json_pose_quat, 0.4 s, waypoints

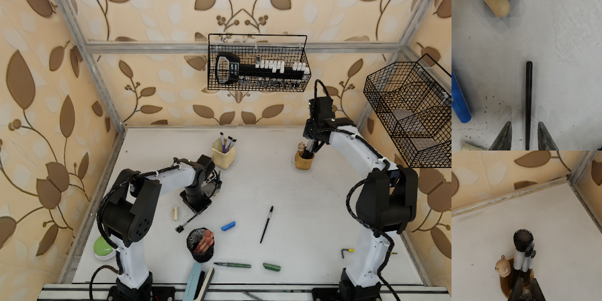R 519 -292 205, 66 -29 -69, -37 -93 3, 7. L 290 161 25, 0 0 -100, -72 -70 0, 25. Camera -141 44 857, 66 1 -75, 1 -100 -1
{"right": {"position": [0.519, -0.292, 0.205], "rotation": [0.089, 0.904, -0.167, 0.383], "gripper": 0.007}, "left": {"position": [0.290, 0.161, 0.025], "rotation": [0.001, -0.921, 0.390, 0.002], "gripper": 0.025}}

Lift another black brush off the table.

{"right": {"position": [0.534, -0.286, 0.154], "rotation": [0.063, 0.916, -0.164, 0.362], "gripper": 0.000}, "left": {"position": [0.291, 0.155, 0.007], "rotation": [0.006, -0.920, 0.392, -0.003], "gripper": 0.026}}
